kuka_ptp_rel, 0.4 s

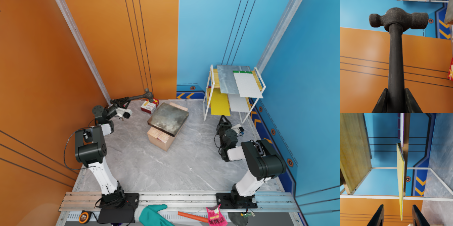R joints 7 98 25 74 14 90, 423 -291 172, 99 -12 1, 1 -1 -100, 36. L joints 16 113 64 66 61 70, 501 294 270, 69 -71 14, 3 -17 -99, 21. Camera -108 28 879, 63 1 -77, 0 -100 -1

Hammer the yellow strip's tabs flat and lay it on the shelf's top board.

R: PTP_REL {A1 -0.01, A2 -0.19, A3 -0.01, A4 -0.28, A5 -0.02, A6 0.01}
R: GRIP(34.6)
L: GRIP(0.0)
